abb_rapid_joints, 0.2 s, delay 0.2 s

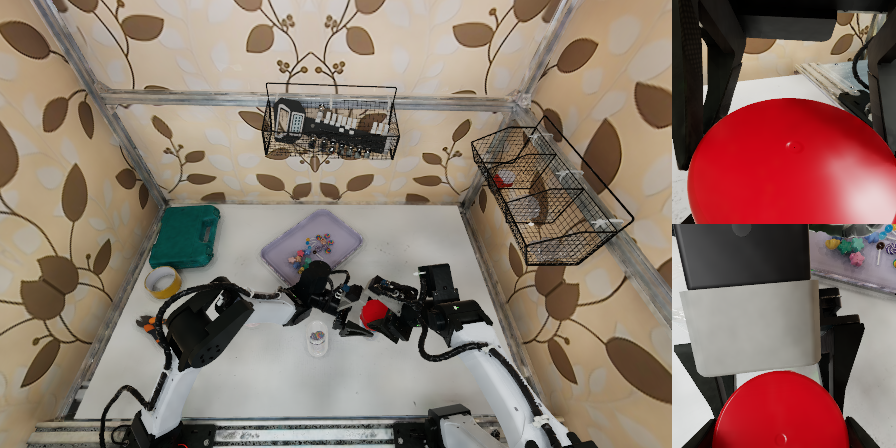R joints 8 63 45 -42 -36 -45, 243 -170 151, 31 63 -71, 89 -45 -1, 67. L joints -46 128 71 37 63 17, 245 -165 103, -35 -92 -16, -94 35 2, 73. Camera -61 -50 850, 64 -3 -77, -1 -100 2
T_ROB_R: MoveAbsJ [7.8,63.5,45.4,-42.0,-35.5,-44.5], vmax, fine, tool0;
T_ROB_R: g_MoveTo 66.6;
T_ROB_L: MoveAbsJ [-45.9,128.2,70.9,36.6,63.0,17.0], vmax, fine, tool0;
T_ROB_L: g_MoveTo 72.9;

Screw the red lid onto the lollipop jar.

T_ROB_R: MoveAbsJ [8.5,62.8,44.7,-40.0,-34.2,-41.8], vmax, fine, tool0;
T_ROB_R: g_MoveTo 97.9;
T_ROB_L: MoveAbsJ [-45.7,127.8,70.8,36.2,62.3,16.9], vmax, fine, tool0;
T_ROB_L: g_MoveTo 55.1;
